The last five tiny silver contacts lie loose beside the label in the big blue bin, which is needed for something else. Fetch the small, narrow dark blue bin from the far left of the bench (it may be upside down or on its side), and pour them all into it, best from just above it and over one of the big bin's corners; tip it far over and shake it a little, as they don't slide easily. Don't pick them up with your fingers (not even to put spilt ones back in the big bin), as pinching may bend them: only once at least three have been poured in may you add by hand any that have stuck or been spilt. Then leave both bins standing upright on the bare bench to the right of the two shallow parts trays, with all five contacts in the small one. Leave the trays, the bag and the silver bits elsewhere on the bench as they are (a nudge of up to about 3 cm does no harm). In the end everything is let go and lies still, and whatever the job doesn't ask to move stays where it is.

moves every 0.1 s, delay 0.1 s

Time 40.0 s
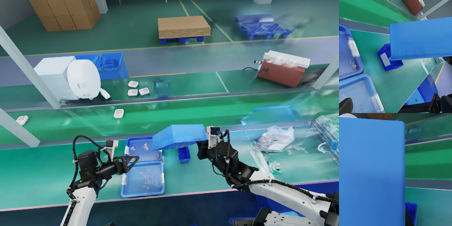C547 R524652349456525587588531536006 L451659332577529557556425463093

R520475488529518512494
R522477489526516515494
R523478488524513516494
R523477487522510517494
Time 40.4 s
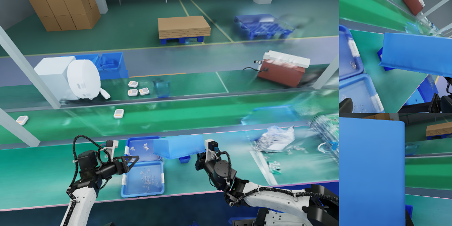C547 R523657343462508592591519536006 L451659332577529557556425463093

R523476494520509517494
R523476500518509516494
R521477492514508516494
R521480481511507515494
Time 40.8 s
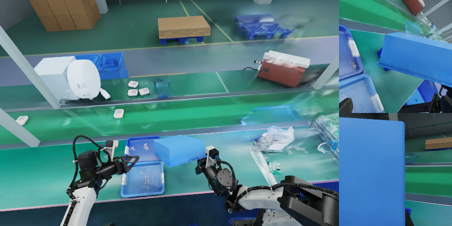C547 R524659341463497593592515537006 L451659332577529557556425463093

R517473492510505516494
R510468509509503517494
R516479505505506513494
R519490491501507509494
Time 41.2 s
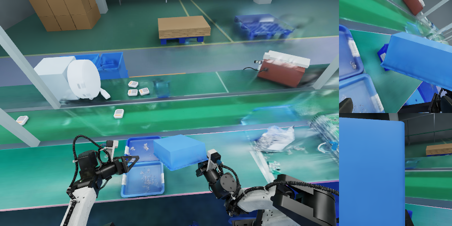C547 R525658339464492593592515537006 L451659332577529557556425463093

R514474491493502512494
R513457499486498516494
R529454502469501522494
R537467499453502525494
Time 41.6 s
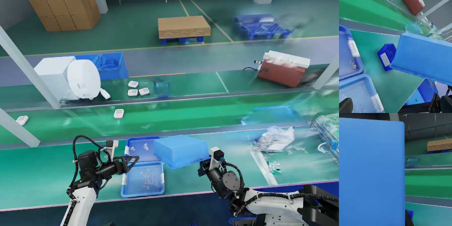C547 R526649338462495592590522538006 L451659332577529557556425463093

R540496492443503525494
R541521489436503525494
R540539488432507527494
R537541486434512531494
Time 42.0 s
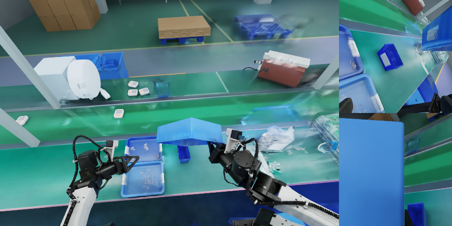C547 R536637339460524589580556521006 L451659332577529557556425463093

R531541482439516534494
R525538483443518535494
R523533484448521536494
R521525485452524537494
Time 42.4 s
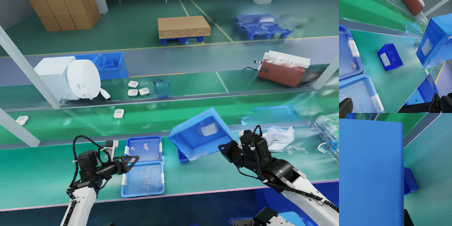C547 R548649336462564567561572466006 L451659332577529557556425463093

R517520487460523534494
R513517489467521530494
R508514492476516523494
R505512494482513518494
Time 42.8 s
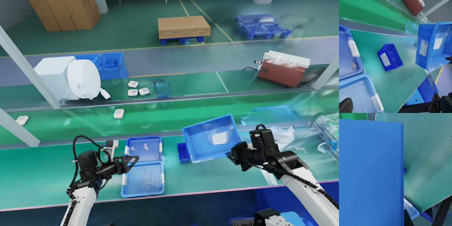C547 R556658332456576547527561426006 L451659332577529557556425463093

R502508497489508512494
R500506498494505507494
R499505500497503504494
R500505500498502503494
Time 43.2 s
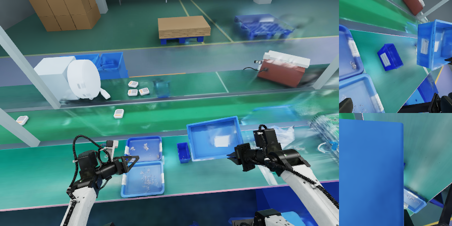C547 R557659331451576542515555418006 L451659332577529557556425463093

R501505501498502502494
R502506501498502501494
R502506501499503501494
R502505502499503501494
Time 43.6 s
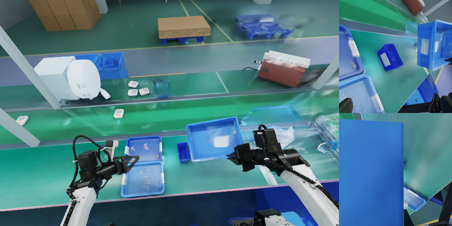C547 R557659331450576541514554417006 L451659332577529557556425463093

R502504502499503501494
R502504502
R502505502
R503505502
R503505502
R504511499493506505494
R504518495487509510494
R508525492481513514494
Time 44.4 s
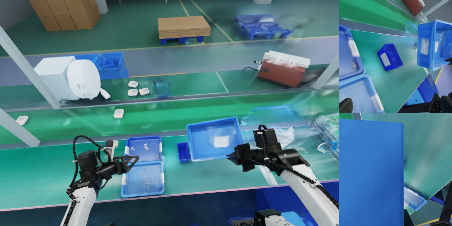C547 R557659331449576541512553416006 L451659332577529557556425463093

R509531488477514517494
R509531488476515519494
R506528488477515520494
R504526491479515520494
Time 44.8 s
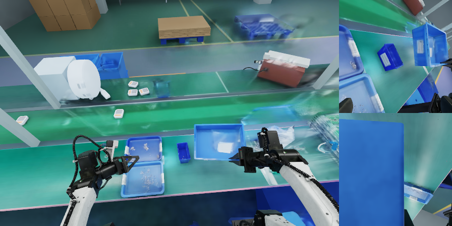C547 R561666329444575534492536407006 L451659332577529557556425463093

R503525492480515521494
R503528496483515520494
R504531499486515520494
R504540500493509513494
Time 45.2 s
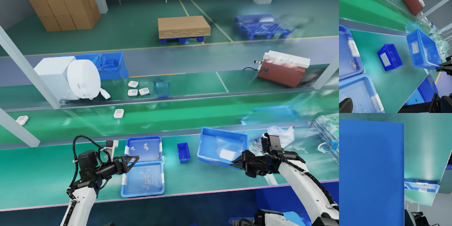C547 R564674327436571529472514405006 L451659332577529557556425463093

R504548500500503508494
R501545499502500505494
R499539499503499503494
R498528500504499503494
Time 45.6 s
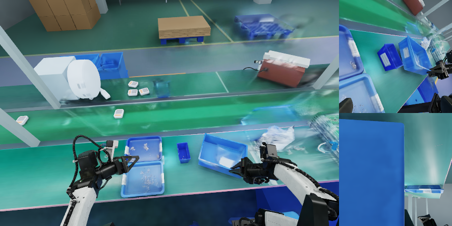C547 R565689326433569528466505406006 L451659332577529557556425463093

R498523499503499503494
R497514496502499503540 L508506505501504511500
R497507494500500503540 L515512509502508523500
R499501488495501501530 L535521518503512534500
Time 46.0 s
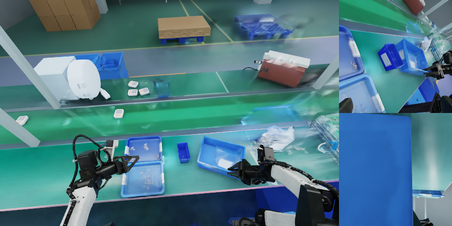C547 R565693328432567530467509406032 L452658332577531556558428461093

R501498480489503500505 L548534523502512541500
R504491476486503498500 L555545524500511544500
R506485473484503497500 L553547527501509545500
R509474471485502497500 L549545529502509546500
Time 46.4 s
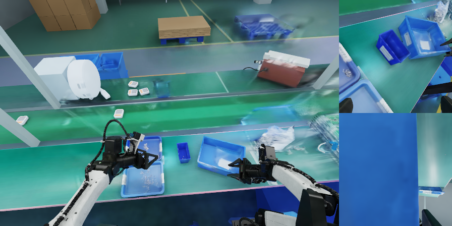C547 R565689327432567530467509406048 L473663337573555541568453444093

R511467467485501498500 L547544528503510546500
R513465466486501499500 L538540523504509543500
R513467466487500500500 L530537517503509540500
R510479466486500501500 L514530511502506533500
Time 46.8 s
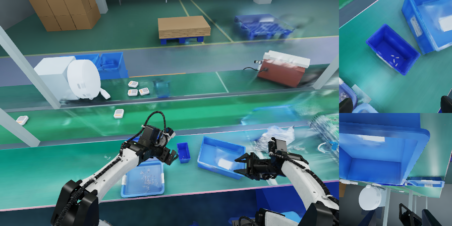C547 R569675327434568532466510407048 L494671345553578533570482430093

R507487469487500502500 L504523507501505527500
R504497484493499500500 L493518503500501517500
R503503499500499499500 L491515501499498510500
R502506500 L491515500499497507500
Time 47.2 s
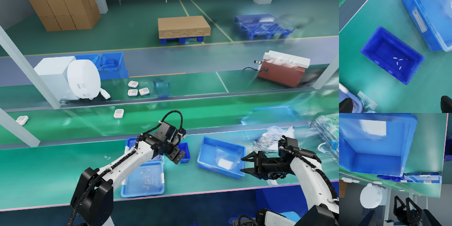C547 R573668325434568532466510407048 L499674347541585532567496425093

R502507499 L493514501499498506500
R501507496496500501500 L493514501499498505500
R500507495495501501500 L493514500499498505500
R500507494495501501500 L493514500499498505500
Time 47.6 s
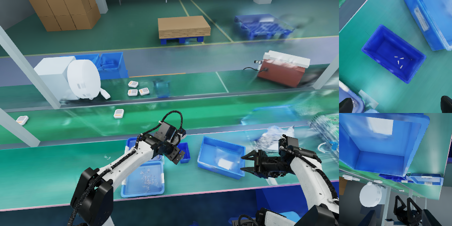C547 R574668326435568533467514407048 L499674347540586533567497426093

R500507494495501501500 L493514500499498505500
R500507493495501501500 L493514500499498505500
R500507493495501501500 L494514500499498505500
R500507493494501501500 L494514500499498505500
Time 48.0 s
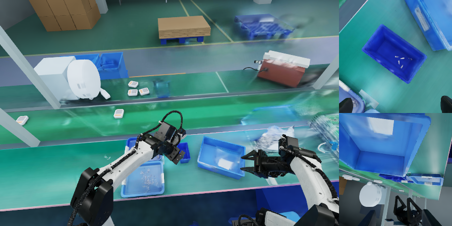C547 R574668326435568534467515407048 L499674347540586533567497426093

R500507493494501501500 L495513500499498504500
R500507493494502501500 L496512499498499504500
R500507493494502501500 L497512499498499503500
R500507493494501501500 L498511499498499503500
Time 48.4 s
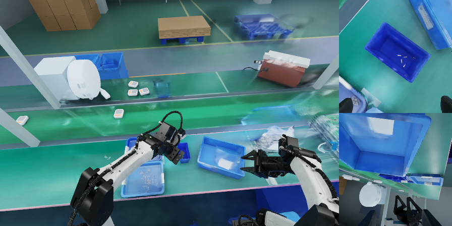C547 R574668326435568534467515407048 L498674347538586534568499426093

R500507493494501501500 L498511499498499503500
R500507493494502501500 L498511499498499503500
R500507493494502501500 L498511499498499503500
R500507493494502501500 L498511499498499503500
R500507493494501501500 L498511498498500502500
R500507493494501501500 L499508498
R500507493494501501500 L499505498
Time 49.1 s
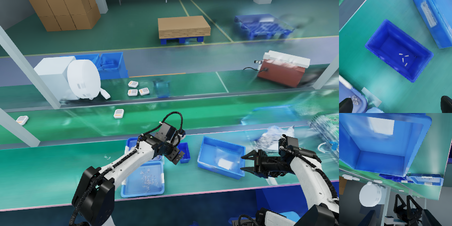C547 R574668326435568534467515407048 L497676348536587533568499427093

R500507493494502501500 L500503499
R500507493494501501500 L500503499
R499507493494501501500 L500503499
R499507493495501501500 L500503498
R499506493495501501500 L500503499
R499506493495501501500 L500503499
R499506493495501501500 L500503499
R499506493495501501500 L500502499
R499506493495501501500 L500502499
R499506493495501501500 L500502499
R499506493495501501500 L500502499
R499506493495501501500 L500502499
R499506493495501501500 L500502499
R499506493495501501500 L500502499
R498506493495501501500
R498506493495501501500
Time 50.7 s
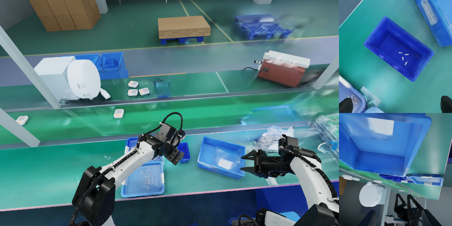C547 R574668326435568533467515407048 L497677347536587533568499427093

R499505494495501501500
R499505495496501501500
R499504495496500501500
R499504495496500500500
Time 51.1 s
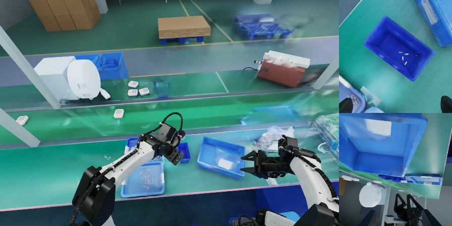C547 R573669326435568533467513406048 L497677347536587532568499427093

R499504495497500500500
R500504496
R500504496
R500504496
R500504496
R500504496
R500504496
R500504496
R500503496
R500503497
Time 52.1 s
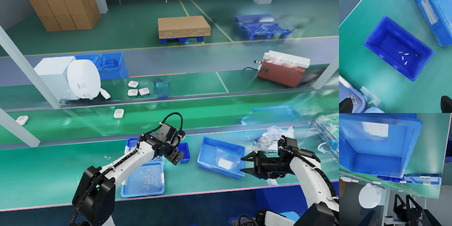C547 R573669325434568532467512406048 L497677347536588532568499427093

done
